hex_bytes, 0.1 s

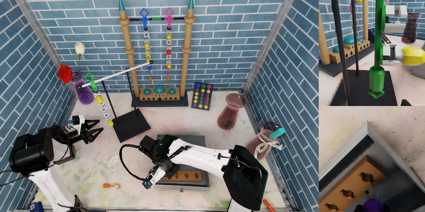R 6 760 273, 2 100 8, -69 -4 72, 21. L -325 702 479, 86 0 52, 51 -2 -86, 55. Camera 847, -2 76 65, 100 3 0

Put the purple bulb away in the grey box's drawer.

8067FD81A80A7FA802E22800800800800800800672
